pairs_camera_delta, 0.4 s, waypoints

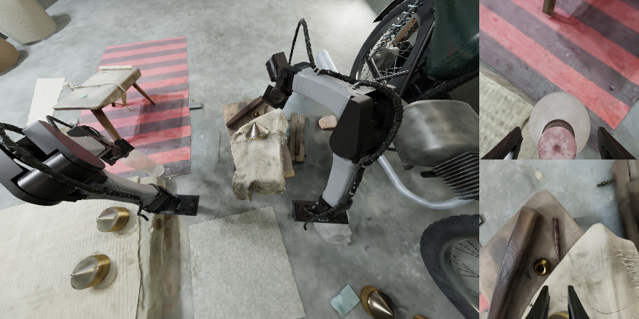R 149 -268 647, -3 -7 100, 89 44 5, 20. L -573 -35 655, -41 -1 91, 66 -70 29, 76. Camera 884, -3 -40 -92

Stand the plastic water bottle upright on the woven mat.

R: grip=+1 | L: position x=+1 y=+3 z=+4 rotation rx=-0.5 ry=+0.5 rz=-0.3 grip=-13
